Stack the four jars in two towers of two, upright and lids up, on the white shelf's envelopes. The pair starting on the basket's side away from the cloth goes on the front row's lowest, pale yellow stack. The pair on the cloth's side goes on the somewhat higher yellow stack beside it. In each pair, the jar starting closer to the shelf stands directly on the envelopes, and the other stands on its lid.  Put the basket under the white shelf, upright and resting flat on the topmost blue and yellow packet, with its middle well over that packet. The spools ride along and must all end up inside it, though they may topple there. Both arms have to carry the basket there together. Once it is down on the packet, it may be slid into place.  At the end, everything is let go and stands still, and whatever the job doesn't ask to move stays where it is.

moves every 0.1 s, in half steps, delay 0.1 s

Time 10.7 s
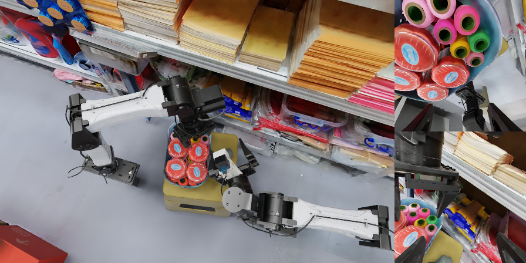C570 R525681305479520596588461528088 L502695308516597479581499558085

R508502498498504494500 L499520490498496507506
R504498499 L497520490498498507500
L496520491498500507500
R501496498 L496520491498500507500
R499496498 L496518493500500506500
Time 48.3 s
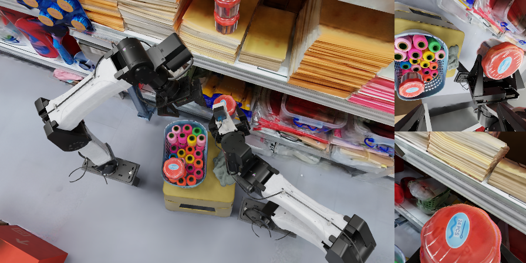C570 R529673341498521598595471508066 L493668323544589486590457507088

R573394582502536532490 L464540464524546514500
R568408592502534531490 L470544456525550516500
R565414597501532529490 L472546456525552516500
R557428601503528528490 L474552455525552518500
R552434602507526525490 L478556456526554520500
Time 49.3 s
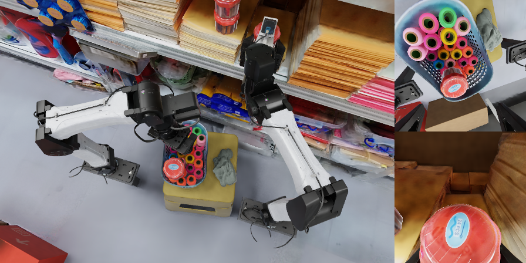C570 R552654380529522593596493472066 L483689302512599490578484439088

R505514542510496506490 L497562466522548521500
R501506527512498505490 L499558471520542520500
R502504516512498505490 L497554474517540518500
R501510510509498504490 L497546480515530517500
R500520506505498503490 L497540482512524515500
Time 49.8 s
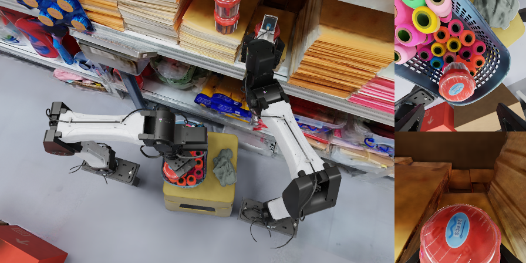C570 R553656384529521593596495472066 L481698295502600497561496421088

R499516504 L498528494509516512500
R497508505 L499518502506508509500
R497504505505498503490 L498512509505504505500
R497504505505498503490 L498510509505502505500
R497504505505498503490 L498510509505502505500
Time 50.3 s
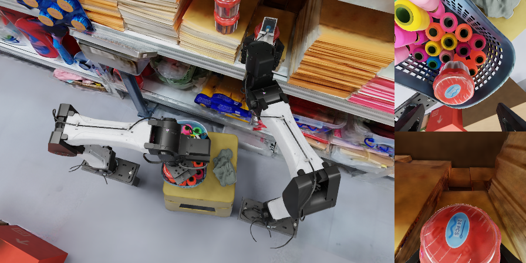C570 R553658384529521593596495472066 L481700293499600499556500417088

R499504504505498503490 L498508509503502505500
R499504504 L500508506
R499504502 L499506504
L498504501
hold
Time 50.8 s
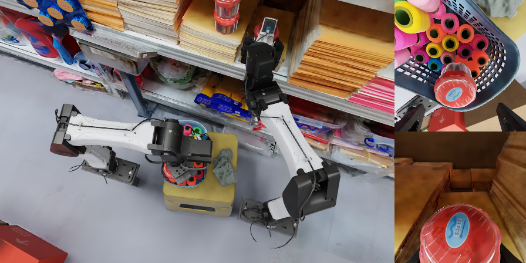C570 R552658384528519594596496472066 L481701294497600500555502416088

hold
L496498501
hold
hold
hold
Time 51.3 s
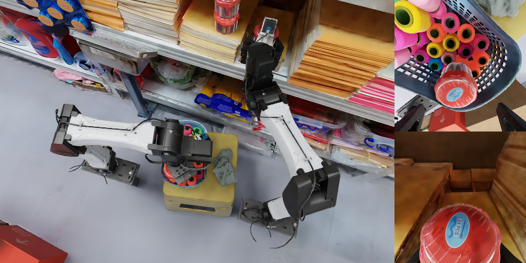C570 R552658384528519594596497472066 L481701294496600501555502416088

hold
hold
hold
R500500500500500500523 L497508497495500503494
R500500500500500500523 L493516496492502508494
R500500500500502500520 L491530498488502511500
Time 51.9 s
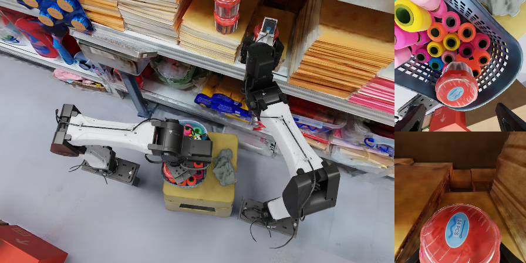C570 R552658384528519594596497472087 L481701294496600501554503416083

R501500498 L488544501486500516500
R499500488 L490548501487498514500
R498500476499504498500 L498546499489498507500
R495498450 L503538495492498502500
R490484424502506499500 L505532497494498500500
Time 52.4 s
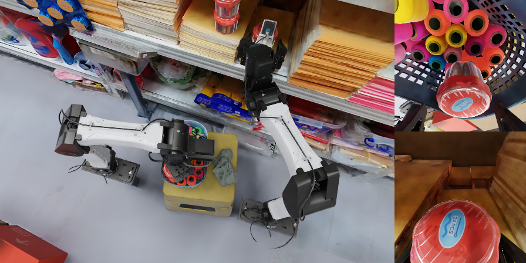C570 R552662382529522593596495471087 L478709295486599497553505416083

R481468404504504501500 L505524497
R478466398504504501500 L503520497
R482476416502502501500 L503514497
R485486434500502500500 L505510497
R494494460 L505506497
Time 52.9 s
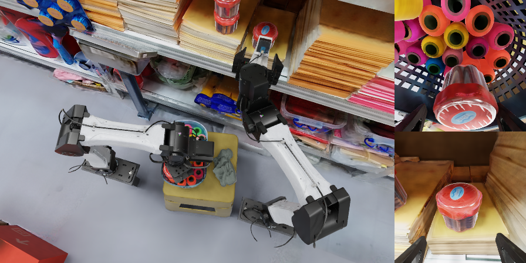C570 R547657368527519594596497473087 L477711295486599497553505415083

R500498475 L505506497
R506498484 L503506497
R507496486 L503506497
R505496486 L503504497
R503494487 L503502497
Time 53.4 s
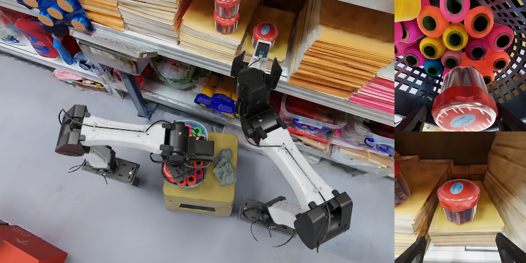C570 R547657365529519594596496471087 L478712295487599495554503416083

R502494491
R501498496
hold
hold
hold
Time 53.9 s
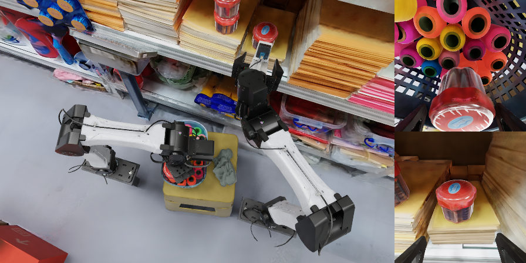C570 R547657364529519594596496471087 L478712294487599494554502416083

hold
hold
R495504489499496496500 L498498501501500502460
R491506480498494494500 L498498501501500502460
R484510463499490490500 L498500501501500502460
R482508453499488488500 L498500501501500502460
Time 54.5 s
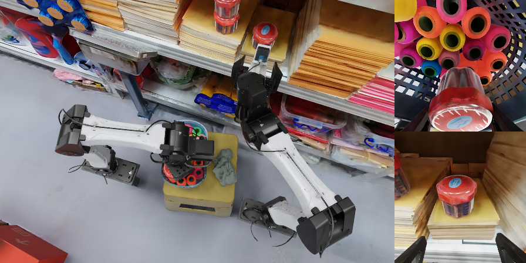C570 R545660360526521594596494475087 L478712294487599494554502416067

R478512442498486486500 L496498501501500502460
R477510436500484485500 L494498502
R475518430500484484500 L490490503502500506490
R475522428499482482500 L486482502502500508490
R472524427499480480500 L488460501502500508490
